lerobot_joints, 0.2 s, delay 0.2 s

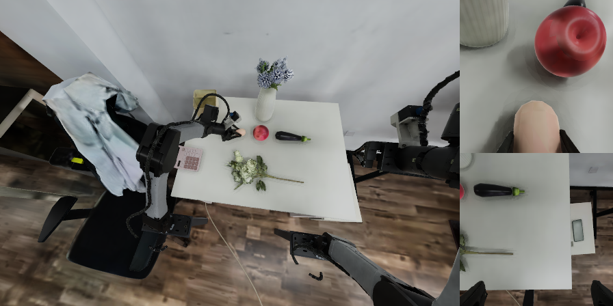R joints -12 76 97 -84 -5 -10, 267 -350 321, 47 -1 -88, 0 -100 1, 93. L joints -15 133 83 -2 47 32, 469 54 29, 21 -82 -54, -92 -35 16, 37. Camera 60 -5 741, 37 11 -92, 13 -99 -7
{"right_j1.pos": -11.9, "right_j2.pos": 75.5, "right_j3.pos": 97.0, "right_j4.pos": -84.3, "right_j5.pos": -5.1, "right_j6.pos": -10.5, "right_grip.pos": 99, "left_j1.pos": -15.3, "left_j2.pos": 133.0, "left_j3.pos": 83.0, "left_j4.pos": -2.2, "left_j5.pos": 47.3, "left_j6.pos": 32.0, "left_grip.pos": 40}

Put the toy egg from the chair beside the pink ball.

{"right_j1.pos": -11.9, "right_j2.pos": 75.5, "right_j3.pos": 97.0, "right_j4.pos": -84.3, "right_j5.pos": -5.1, "right_j6.pos": -10.5, "right_grip.pos": 100, "left_j1.pos": -16.1, "left_j2.pos": 134.5, "left_j3.pos": 82.6, "left_j4.pos": 2.8, "left_j5.pos": 49.5, "left_j6.pos": 31.0, "left_grip.pos": 0}
